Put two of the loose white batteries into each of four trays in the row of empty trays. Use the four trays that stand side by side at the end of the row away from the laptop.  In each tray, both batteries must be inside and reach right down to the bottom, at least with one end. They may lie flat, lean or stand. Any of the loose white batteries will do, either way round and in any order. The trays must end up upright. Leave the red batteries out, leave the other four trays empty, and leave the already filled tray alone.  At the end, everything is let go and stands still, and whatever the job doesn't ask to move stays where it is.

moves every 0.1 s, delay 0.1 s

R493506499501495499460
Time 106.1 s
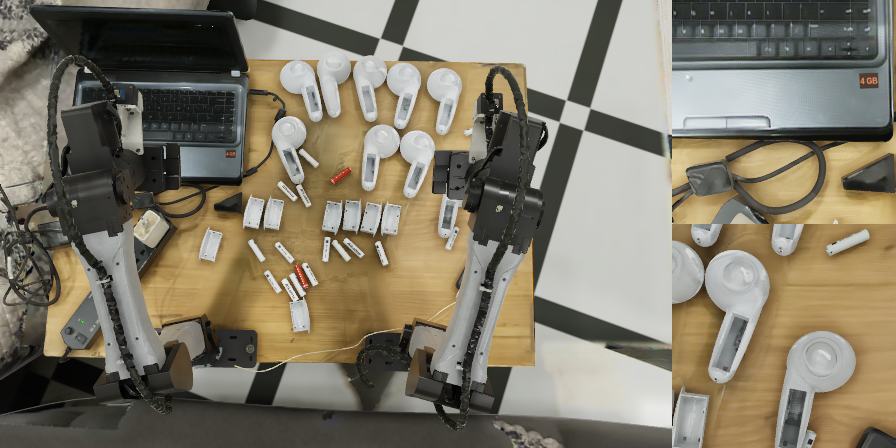C578 R550743327501588548600501497094 L427743330499587549600503497093

R487511498503490498460
R476526492502484498460
R468533486502479497467
R465538483501477498475
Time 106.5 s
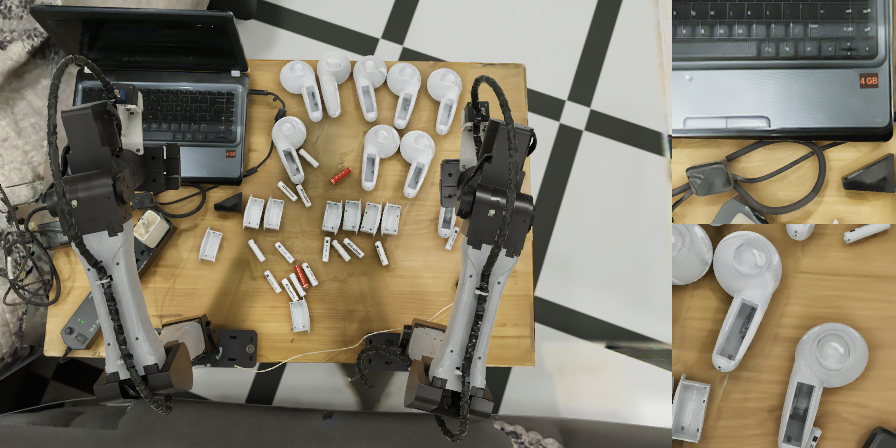C578 R548748326499588547600500503046 L427743330499587549600503497093

R465540483500477498492
R466541485499478499500
R465542485499479499500
R465542484499479500500
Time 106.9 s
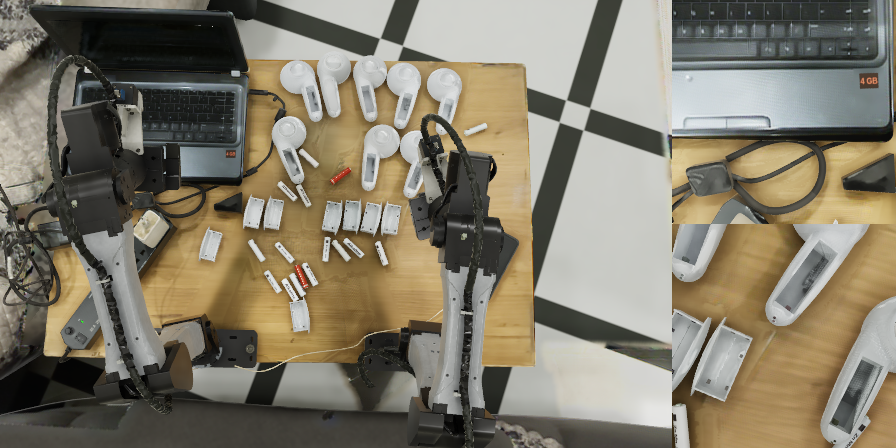C578 R536765317490591541596498528022 L427743330499587549600503497093

R464542484500479500500
R464541484501479500500
R463542485501479500500
R463542484500479500500
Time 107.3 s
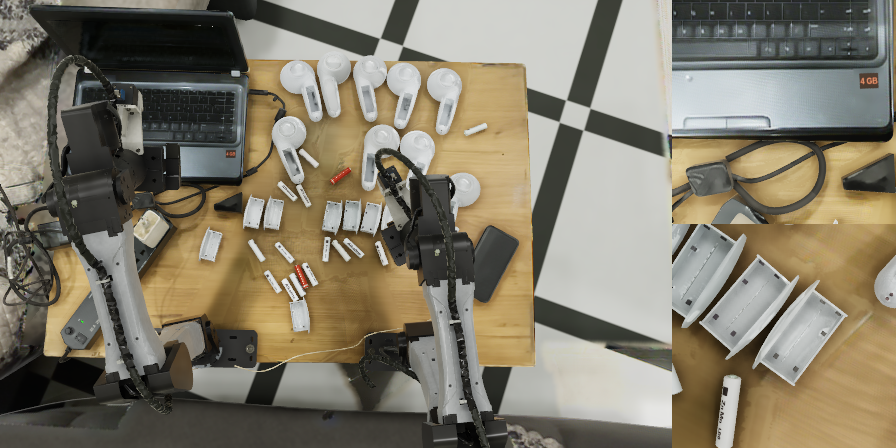C578 R525781309483593534587498549022 L427743330499587549600503497093

R464542484500480500500
R471537488500484500500
R477531492500488500500
R486522500501494501500
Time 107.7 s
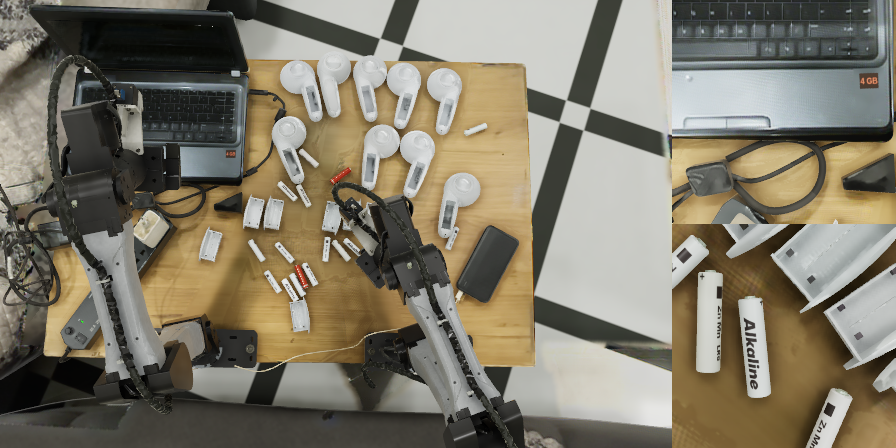C578 R514795302477594525574500568022 L427743330499587549600503497093

R491520503
R496516502500500500500
R497513499499500500500
R498508499
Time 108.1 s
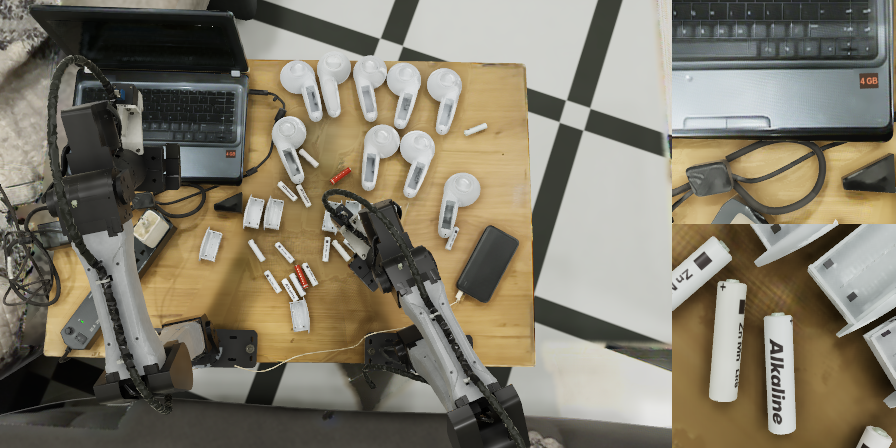C578 R512801302476594524571500570022 L427743330499587549600503497093

R500505498
R500503498
R500503497
R500503497
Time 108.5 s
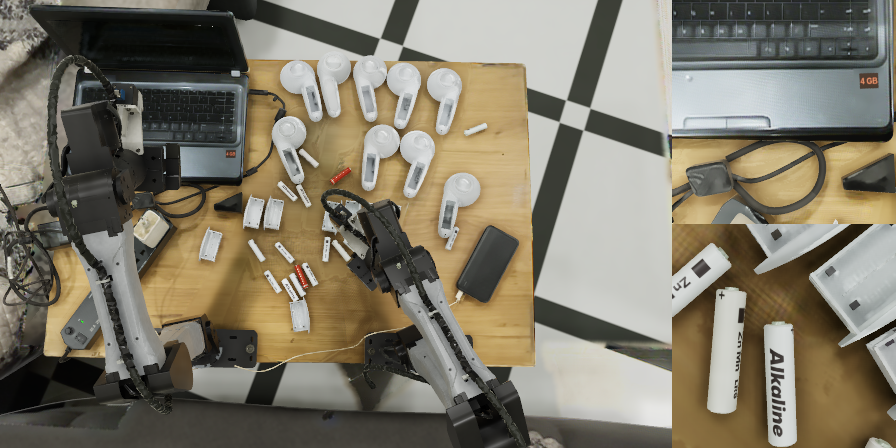C578 R511802302476594525571500570022 L427743330499587549600503497093

R501503496
R501503497
R500502497
R500501498
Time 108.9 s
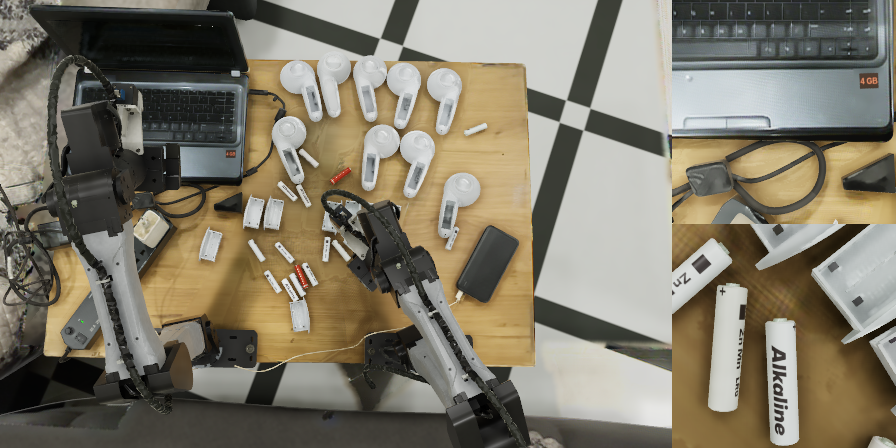C578 R511803302476594524571500570022 L427743330499587549600503497093

hold
hold
hold
R499510502499499500500
R497517504499497500500
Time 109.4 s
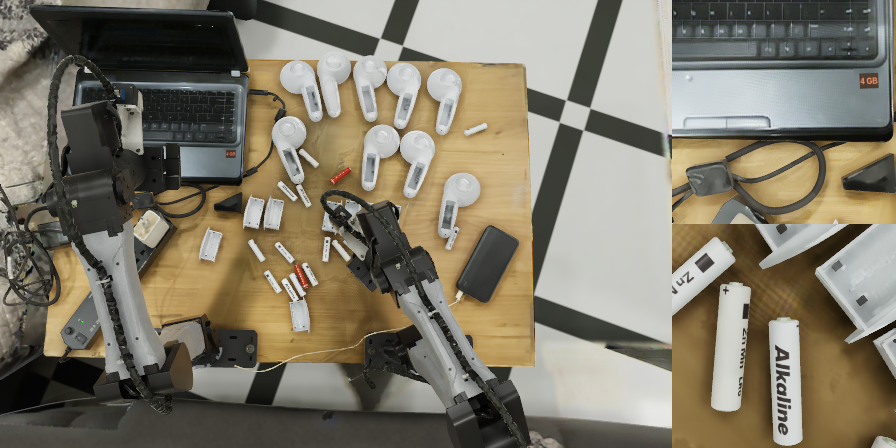C578 R511803302476594524571500570022 L427743330499587549600503497093

R496521507499496500500
R494517510501496502500
R493508512504496503500
R492505511504497503500
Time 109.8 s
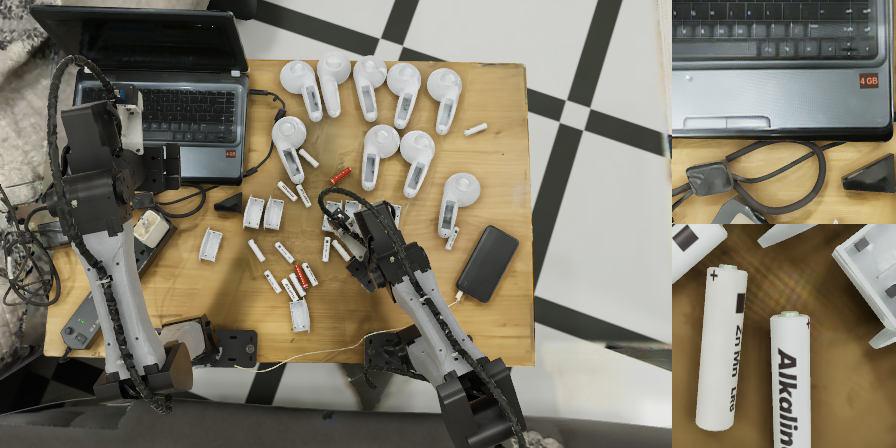C578 R511810302478596519570502572022 L427743330499587549600503497093

R492504509504498503500
R493506507502498503500
R493507506502499503500
R493506506502499502500
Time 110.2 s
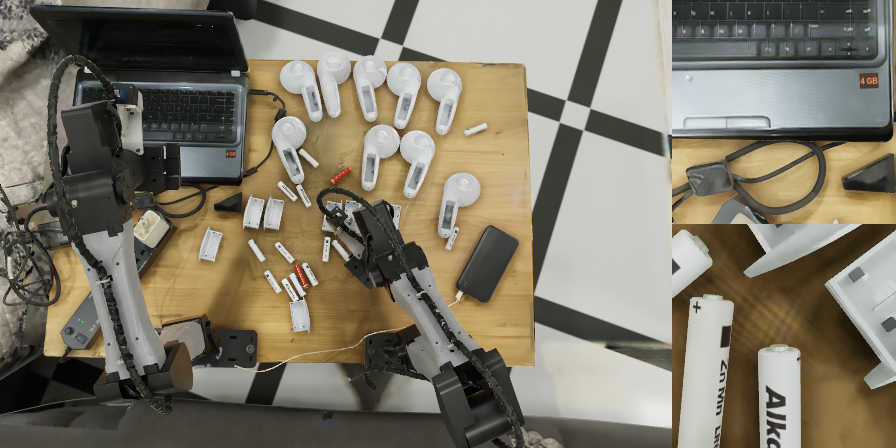C578 R510813303477595521569501572022 L427743330499587549600503497093

R494505506
R495504506
R496502506
R497501505
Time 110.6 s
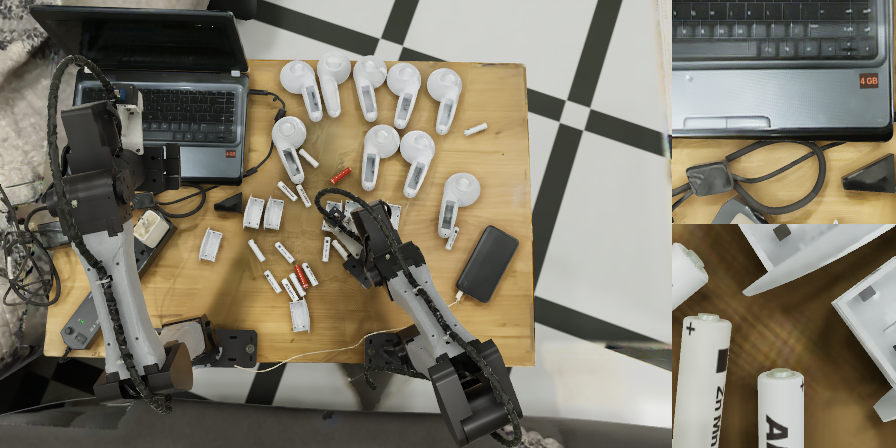C578 R510815304477595521569501572022 L427743330499587549600503497093

R497500504
R498500502
R498500502
R498500501
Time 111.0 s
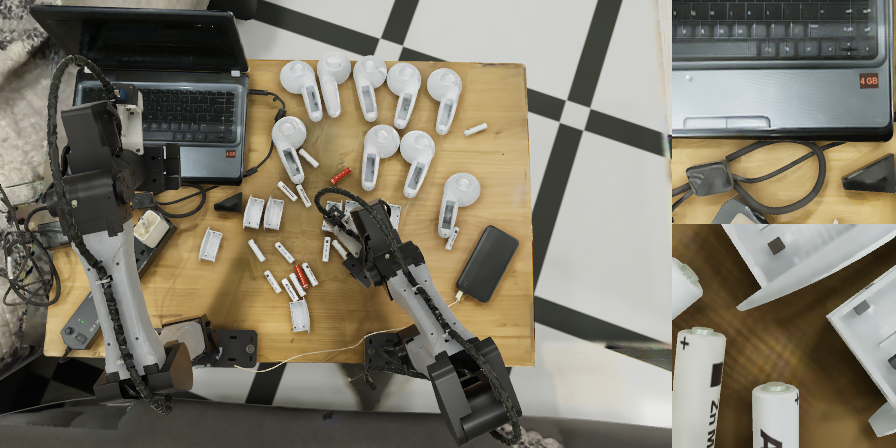C578 R509815305476595522569500572022 L427743330499587549600503497093

R498500501
hold
hold
hold
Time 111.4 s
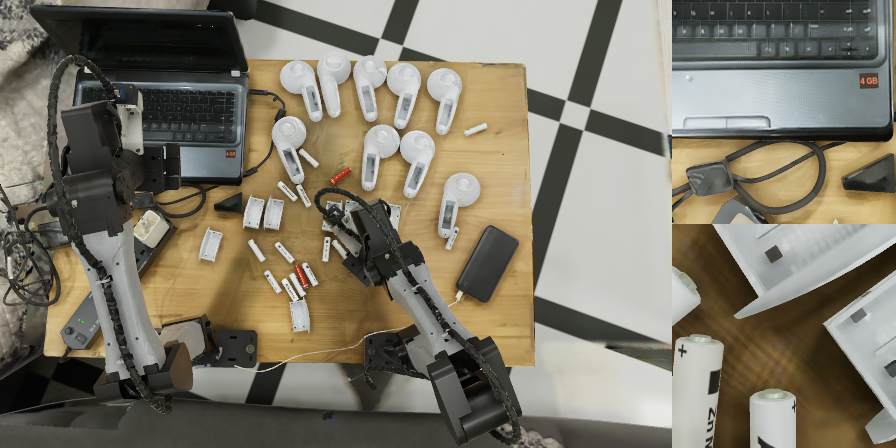C578 R509815305476594523569500573022 L427743330499587549600503497093

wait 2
R500501499
R500502499
R500504499
R500505498
R501507497
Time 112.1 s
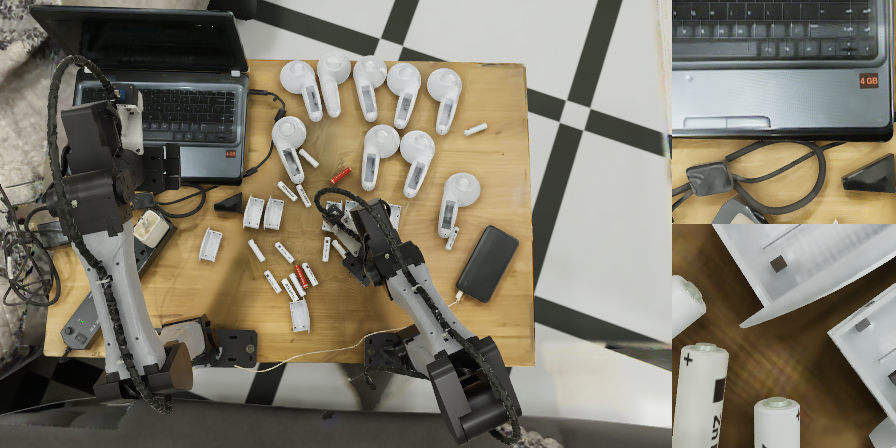C578 R508815305475594523569501573022 L427743330499587549600503497093

R500500500500500500500
R500500500
hold
hold
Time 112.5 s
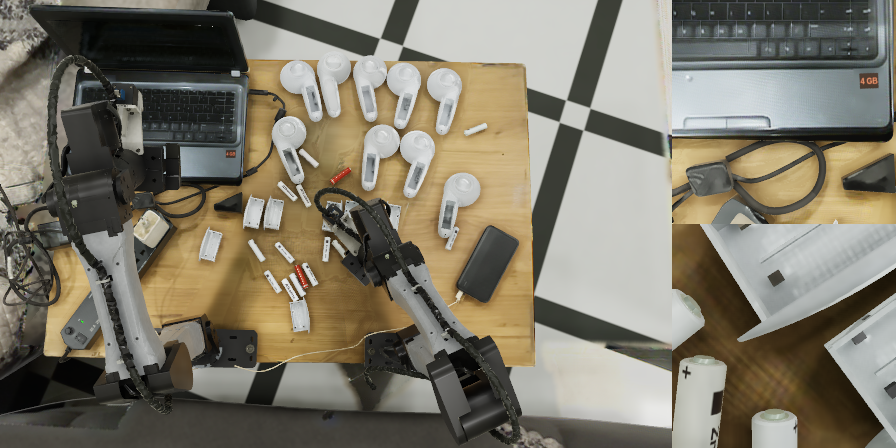C578 R508815306474593524569500573022 L427743330499587549600503497093

R501500499500500500491
R500500499500500500491
R501500499500500500495
hold
hold
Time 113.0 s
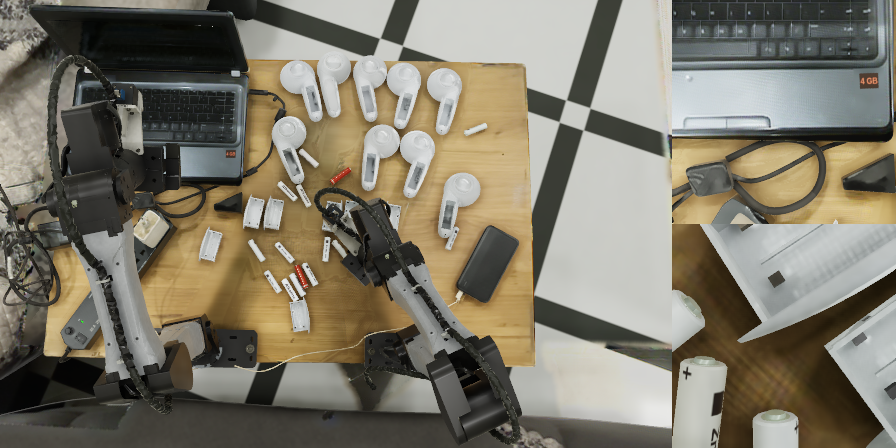C578 R508815306474593524569500573014 L427743330499587549600503497093

hold
R500500499500500500494
R500500499500500500494
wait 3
R502493499
R503487499
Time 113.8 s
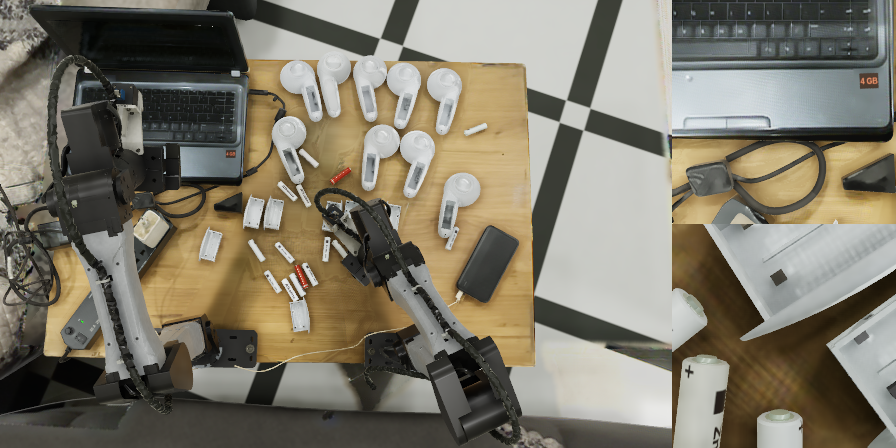C578 R508815306474593524569501573011 L427743330499587549600503497093

R505478498498501499500
R505471501498502499500
R510465506496512498500
R515465506494521497500
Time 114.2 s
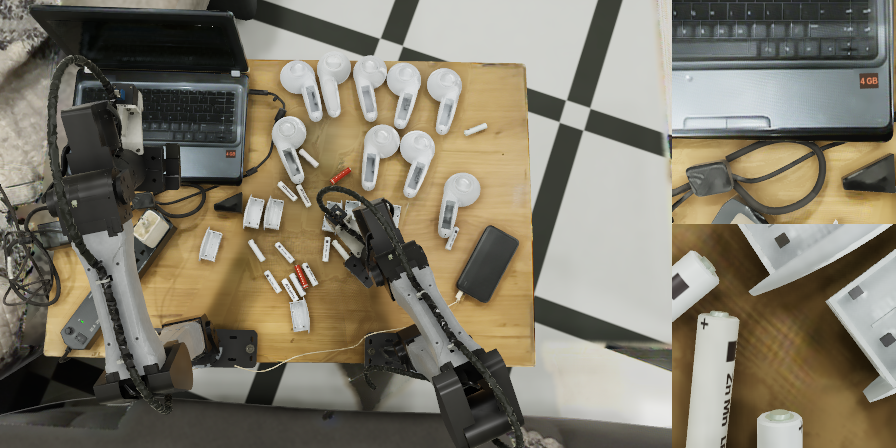C578 R510810304475595521570502571011 L427743330499587549600503497093

R521472507488534495500
R525479508485544493500
R527487510482548492500
R527492510482550492500
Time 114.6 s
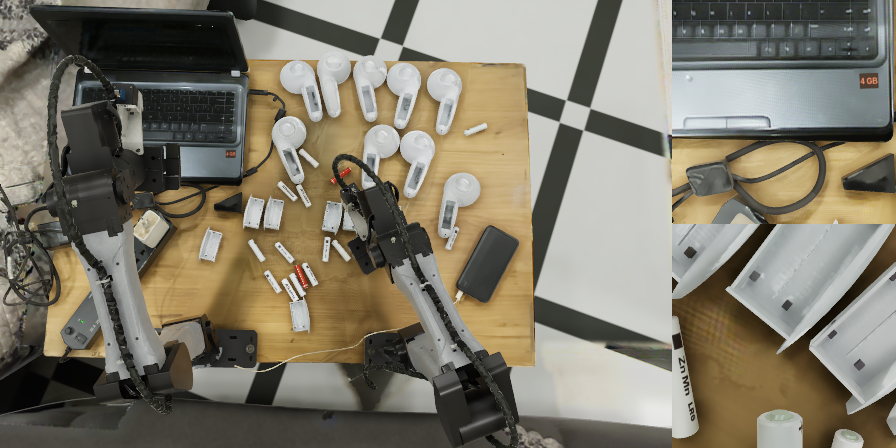C578 R514802307484597516588506547011 L427743330499587549600503497093

R528494513484549492500
R528494515486548492500
R523497518491538493500
R519500519494528494500
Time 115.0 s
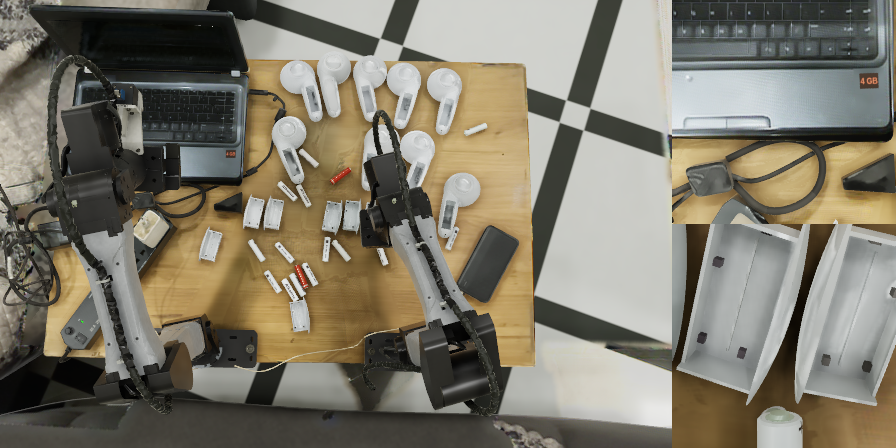C578 R521802311495600503600505501011 L427743330499587549600503497093

R512506517498515496500
R509510517501507497500
R506510513502503497500
R506509510501501497500
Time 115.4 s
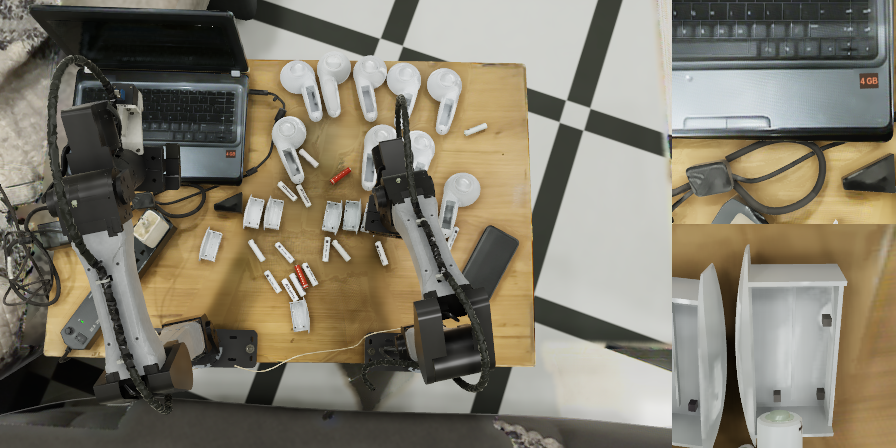C578 R524804314497600499599503484011 L427743330499587549600503497093

R506507506500501497500
R506505505500501497500
R505503504501501497500
R505502504501501497500
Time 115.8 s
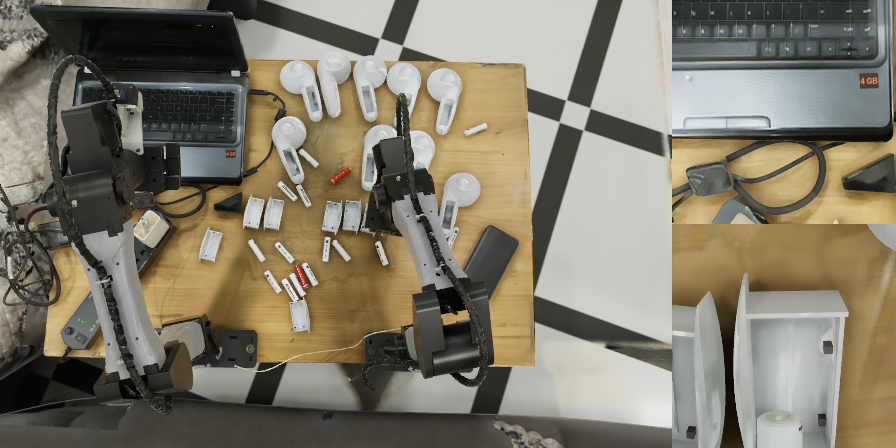C578 R524806315497600499599503483011 L427743330499587549600503497093

R505502504500500497500
R505501504501500497500
R504500504501500497500
R503499504
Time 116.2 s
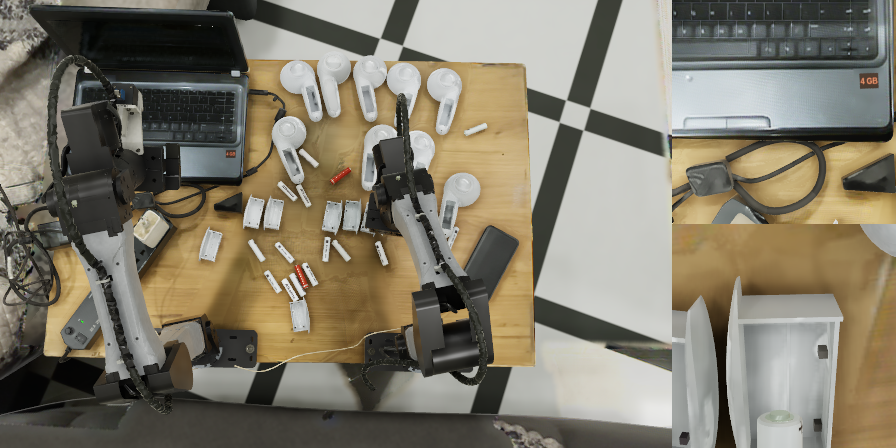C578 R524806315498600498599502483011 L427743330499587549600503497093

R502499503
R501499503
R500499503
R500499502
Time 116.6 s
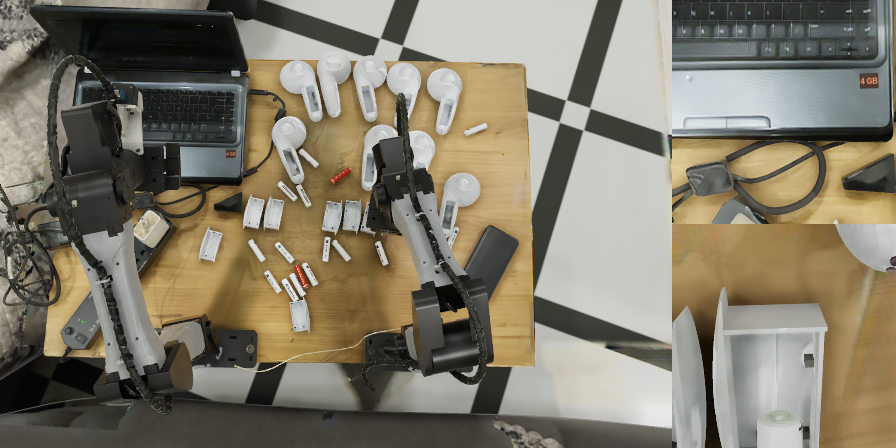C578 R525806316500600499599500483011 L427743330499587549600503497093

R499498502
R499498502
R499498502
hold
hold
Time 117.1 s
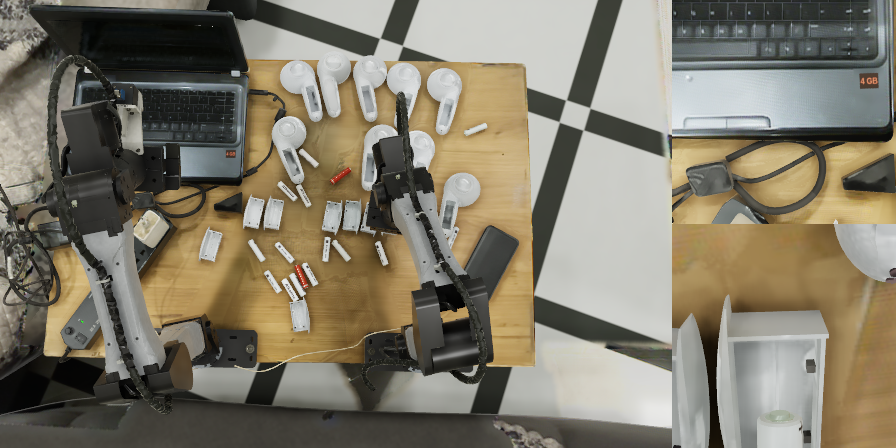C578 R525806317500600500599500483011 L427743330499587549600503497093

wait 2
R501504501
R502508501499501501500
R502509502
R502510502
R500510501
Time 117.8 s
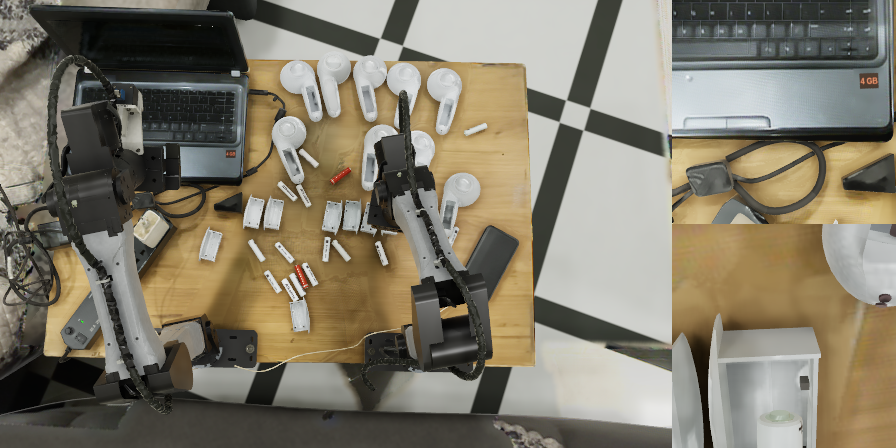C578 R526807318500600499598500482011 L427743330499587549600503497093

R500511501
R500509500
R501510499
R502510499
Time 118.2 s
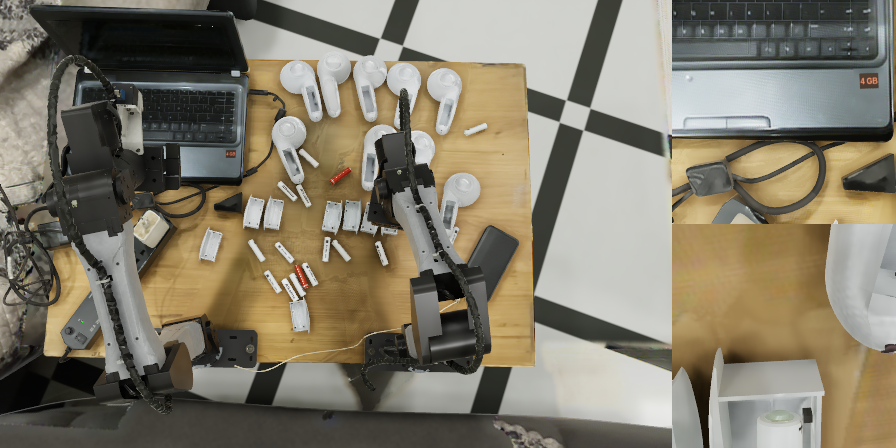C578 R526809319500600500598500481011 L427743330499587549600503497093

R501509497
R501508496
R500506495
R500506494
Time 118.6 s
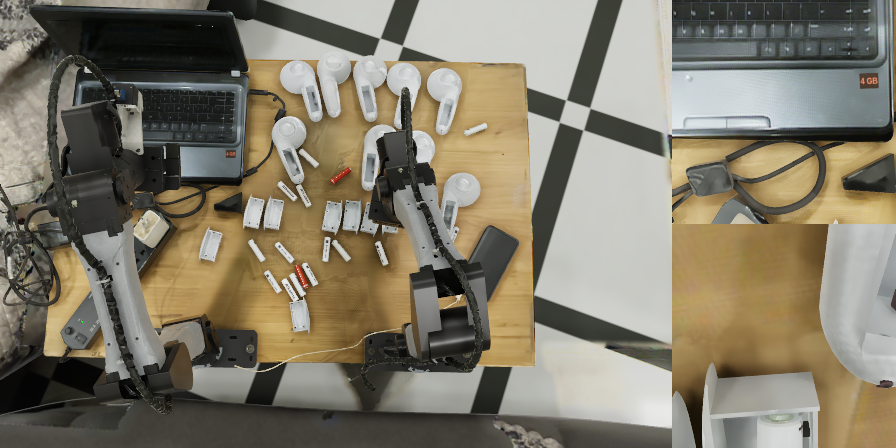C578 R526810320500600501598500481011 L427743330499587549600503497093

R500506493
R500506493
R500505494
R499503496
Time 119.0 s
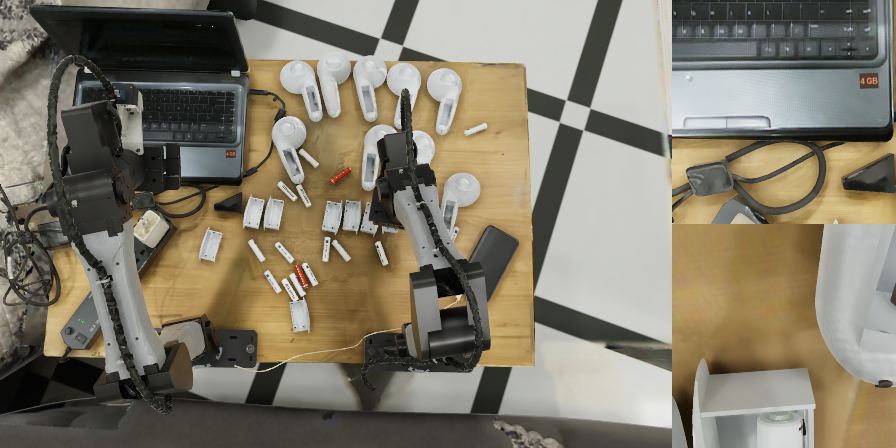C578 R527811320500600500598500482011 L427743330499587549600503497093

R499501498
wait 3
R498500501
R498500503
R498500503
R499499503
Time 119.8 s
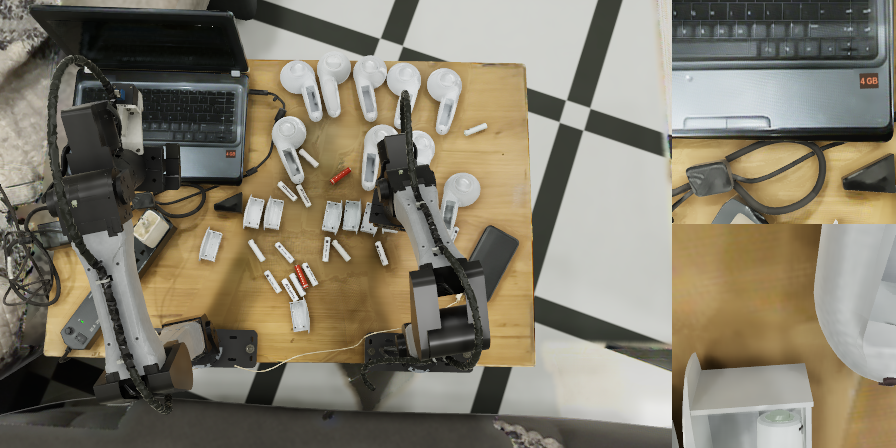C578 R527812319500600498598500482011 L427743330499587549600503497093

R499498504
R499498504
R499498504
R499498504
R499498504
R499498504
R499498503
R500498503
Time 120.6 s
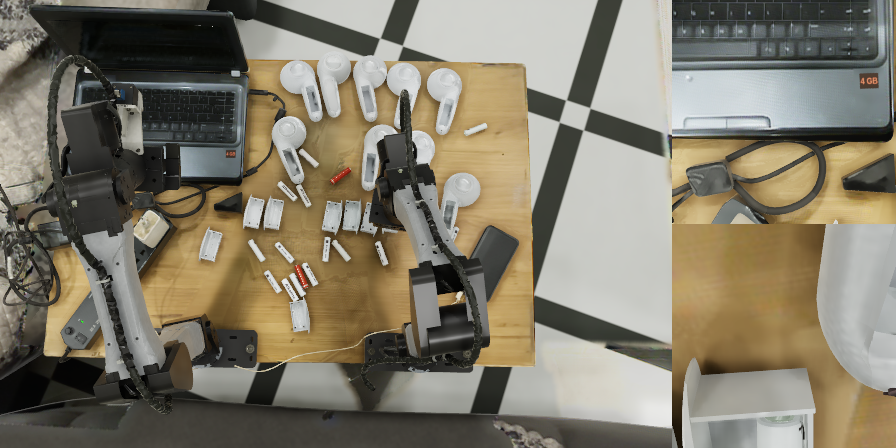C578 R527812319500600498598500482011 L427743330499587549600503497093

R500498502
hold
hold
hold
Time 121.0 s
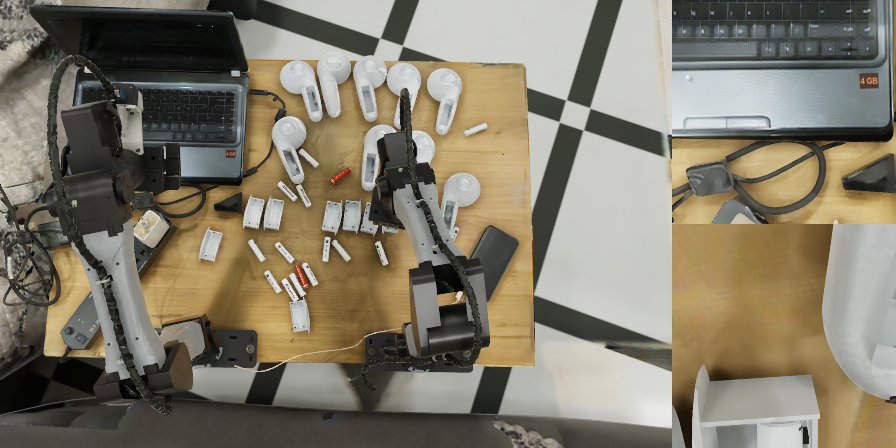C578 R526811320500600499598500482011 L427743330499587549600503497093

hold
R500500499500500499506
R500500499500500499506
R500500499500500499505
hold
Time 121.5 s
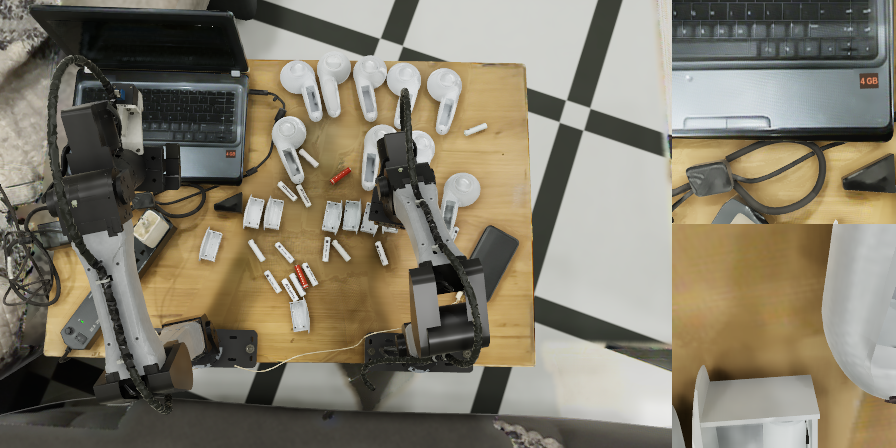C578 R526811320500600499598500482015 L427743330499587549600503497093

hold
hold
R501491495499499500500
R501482491498498500500
R495473487501490501500
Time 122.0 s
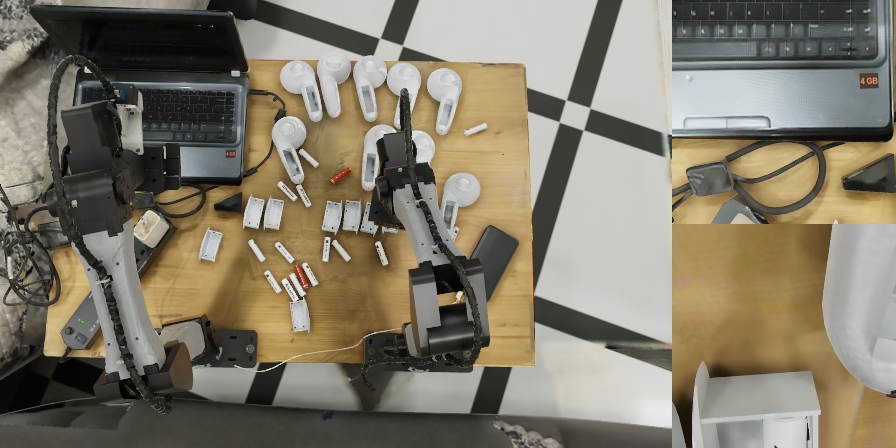C578 R526811320500600499598500482016 L427743330499587549600503497093

R487467486506483502500
R477471482511472503510
R472479479515464503510
R471489473515461503506
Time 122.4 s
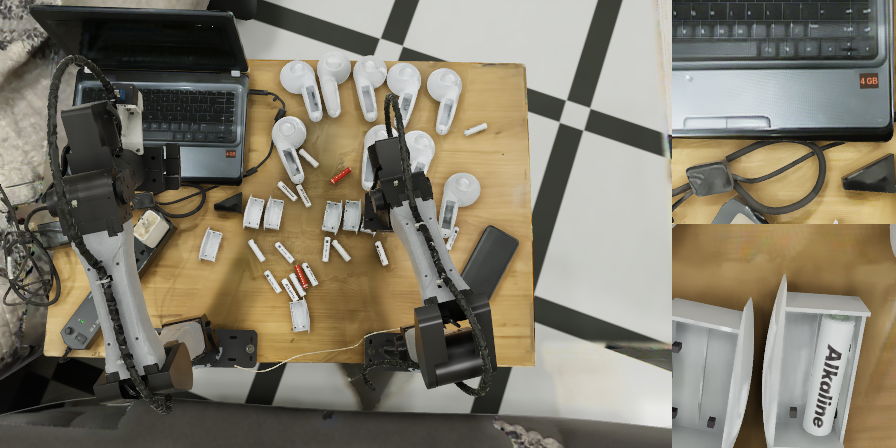C578 R522801316497600507600503499023 L427743330499587549600503497093

R470495472516460503500
R468497474517460503500
R466499475518460504500
R470502481515468504500
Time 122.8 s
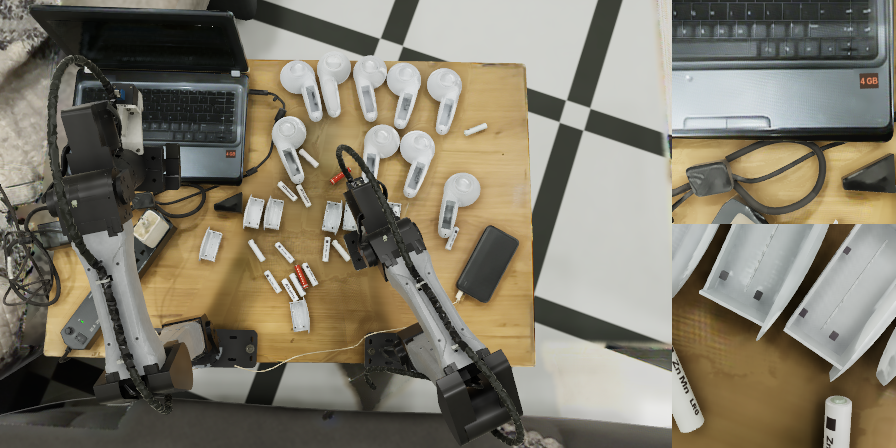C578 R512798305489597520592502540025 L427743330499587549600503497093

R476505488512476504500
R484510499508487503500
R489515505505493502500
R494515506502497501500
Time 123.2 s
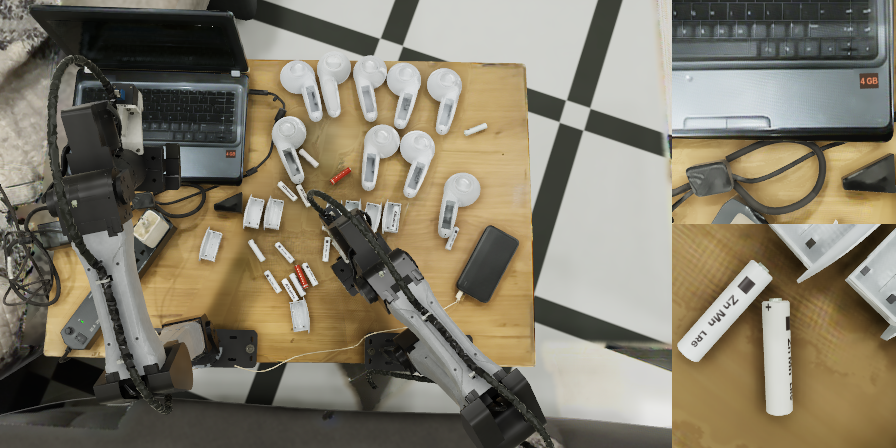C578 R506799299481595525580500560025 L427743330499587549600503497093

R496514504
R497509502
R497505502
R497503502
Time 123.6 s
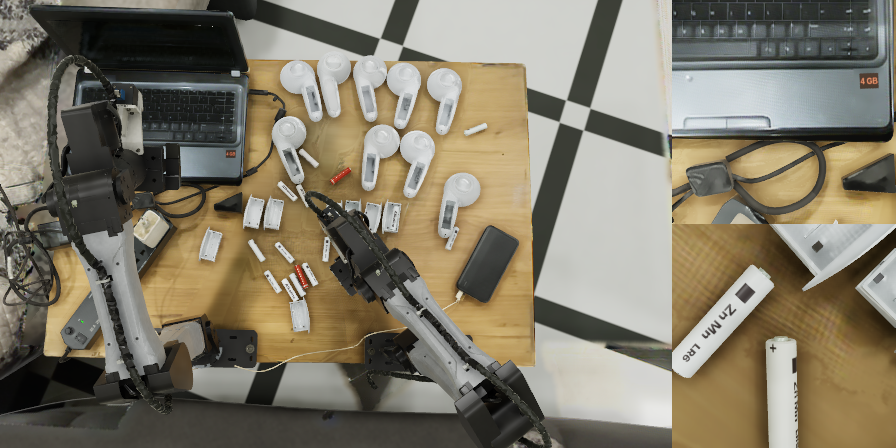C578 R505803300481595525579500561025 L427743330499587549600503497093

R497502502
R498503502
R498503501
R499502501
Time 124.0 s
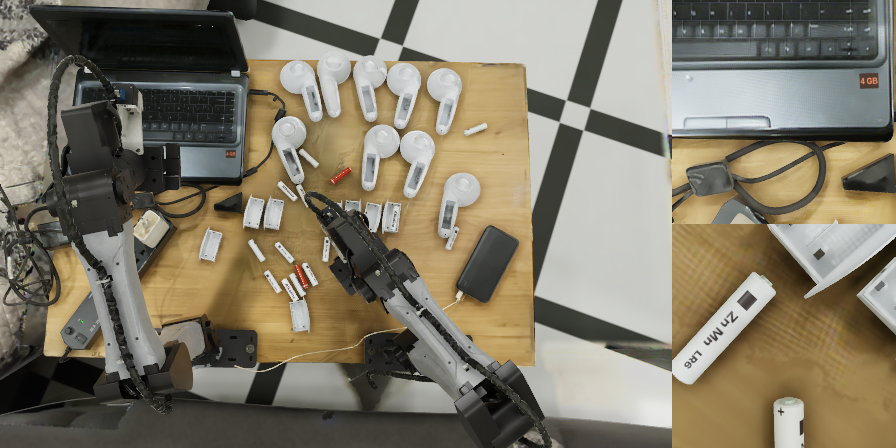C578 R505804300480595526579500561025 L427743330499587549600503497093

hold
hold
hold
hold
